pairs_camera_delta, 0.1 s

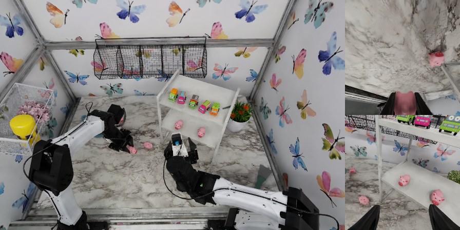R 29 108 744, -7 -62 78, 98 -20 -7, 68. L -201 160 887, 38 62 69, 43 -78 46, 23. Camera 893, 0 -63 -77

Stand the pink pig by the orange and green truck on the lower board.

R: position x=-41 y=+26 z=+17 rotation rx=-0.6 ry=-6.1 rz=-9.1 grip=+1 | L: position x=+24 y=-3 z=-9 rotation rx=+2.7 ry=+6.4 rz=+7.0 grip=-3
